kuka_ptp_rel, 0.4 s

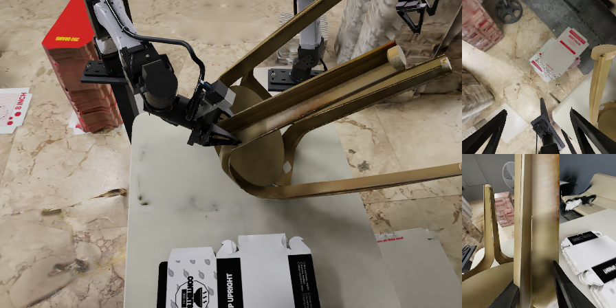R joints 32 133 128 -23 -44 -16, 464 120 1004, 16 93 -32, 98 -19 -6, 34. L joints 70 77 100 -85 8 13, 113 563 1055, 28 40 -87, 82 -57 1, 92. Camera 957 133 1597, -59 -3 -80, -6 100 1

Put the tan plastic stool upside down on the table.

R: PTP_REL {A1 -4.64, A2 -8.98, A3 -22.87, A4 19.60, A5 -6.42, A6 3.07}
R: GRIP(27.5)
